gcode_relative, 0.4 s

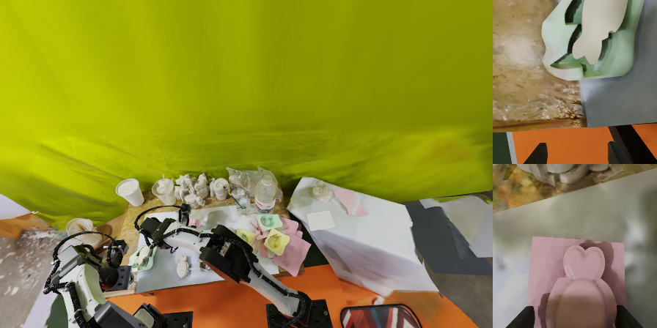R 324 170 22, 54 -12 -83, -24 -97 -2, 60. L 138 351 76, 16 -3 -99, 1 -100 3, 47. Camera -55 -58 862, 65 -4 -76, -7 -100 -1

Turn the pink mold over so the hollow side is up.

T1 G91 G1 X-0.2 Y-0.7 Z-0.8 A0.1 B0.1 C0.3 S42.3
T2 G91 G1 X0.0 Y0.0 Z0.0 A0.0 B0.0 C0.0 S47.6
